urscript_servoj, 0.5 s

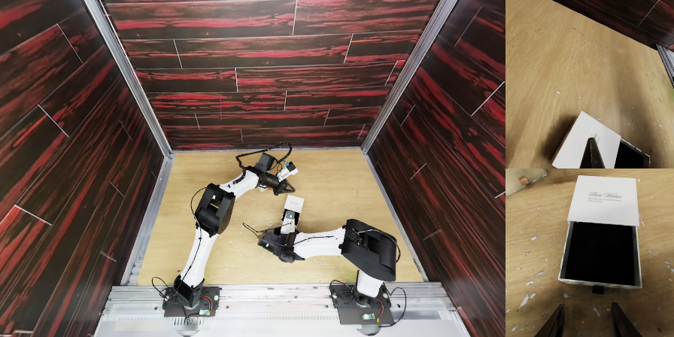R joints 65 104 49 -20 48 72, 247 -64 29, 74 -16 -65, -23 -97 -3, 45. L joints -32 133 105 -24 53 21, 398 -102 105, -11 -87 -49, -93 -9 36, 0. Camera -112 61 892, 63 1 -78, -1 -100 -3
servoj([1.1344, 1.8171, 0.8590, -0.3501, 0.8294, 1.2618]) # right
rq_move(134) # right
servoj([-0.5647, 2.3268, 1.8290, -0.4132, 0.9169, 0.3661]) # left
rq_move(255) # left

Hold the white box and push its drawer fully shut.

servoj([1.1483, 1.9041, 0.9344, -0.4894, 0.8660, 1.4079]) # right
rq_move(131) # right
servoj([-0.5677, 2.5324, 2.0282, -0.6663, 0.9915, 0.5822]) # left
